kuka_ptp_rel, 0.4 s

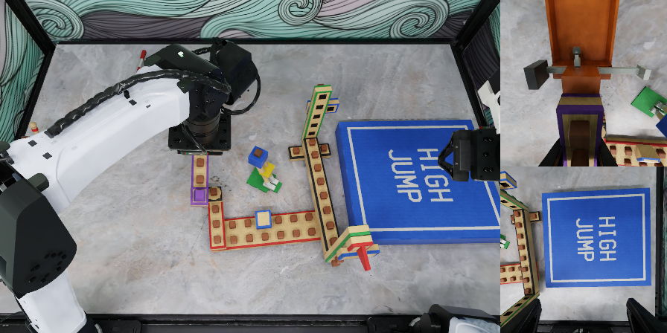R joints -6 68 77 -77 -4 -5, 243 -323 255, 41 3 -91, -1 -100 -4, 82. L joints -37 111 98 -74 -14 -39, 329 102 147, 20 14 -97, 5 -99 -14, 31. Camera -3 7 717, 45 0 -89, 0 -100 0

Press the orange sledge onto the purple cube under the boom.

R: PTP_REL {A1 -0.03, A2 0.08, A3 0.04, A4 -0.04, A5 -0.28, A6 -0.16}
R: GRIP(82.0)
L: PTP_REL {A1 0.91, A2 1.31, A3 -2.00, A4 1.69, A5 3.87, A6 -0.60}
L: GRIP(18.1)
